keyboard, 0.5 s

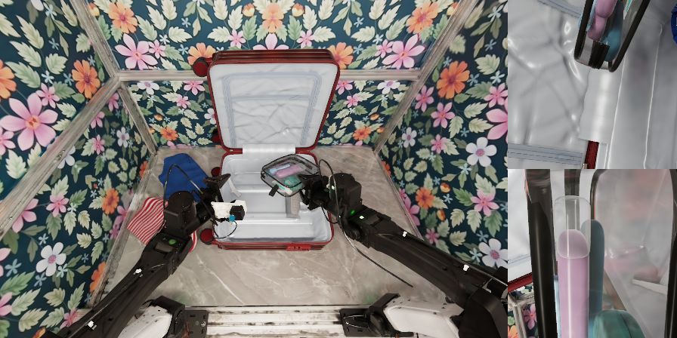R 154 581 421, -49 36 79, 3 92 -40, 37. L -72 555 370, 62 19 76, 20 90 -39, 94. Camera 805, 0 77 63, 100 0 0

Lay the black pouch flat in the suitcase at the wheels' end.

R> a34 f1 s5 q4 j1 x22 L> d21 r4 s4 i1 e4 j4
